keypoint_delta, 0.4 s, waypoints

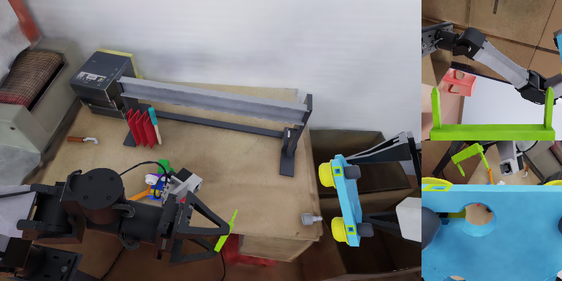R 205 327 151, -79 58 20, -26 -62 74, 81. L 6 425 111, 97 17 -19, 21 -96 17, 79. Camera 673, 0 81 58, 100 0 0

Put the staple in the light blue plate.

R500499497496491512504507490 L499485498488483485513461490
